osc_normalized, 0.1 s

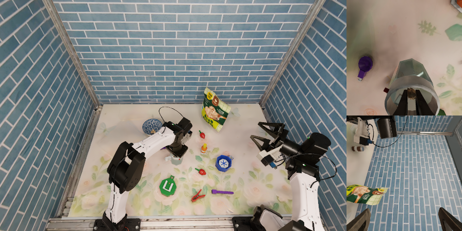R 279 -276 333, 63 78 -2, -2 3 100, 91. L 320 35 76, 10 -10 -99, -65 -76 1, 12. Camera -112 71 916, 63 -2 -77, -2 -100 1

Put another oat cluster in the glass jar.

[0.000, 0.000, 0.000, 0.000, 0.000, 0.000, -1.00, -0.001, -0.001, -0.003, 0.000, 0.000, 0.000, 0.78]
